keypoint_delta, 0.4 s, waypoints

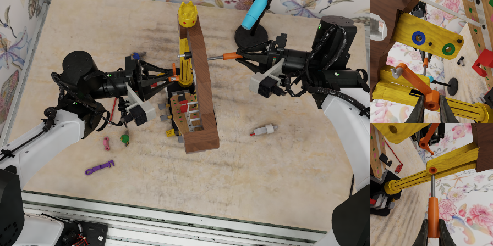R 128 529 300, -93 21 29, -6 -89 45, 14. L -41 537 249, 99 4 16, 2 94 -35, 19. Camera 764, -1 97 25, 100 1 0

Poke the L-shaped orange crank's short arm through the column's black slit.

R500500499499488508501512496 L522493503501477504501512489
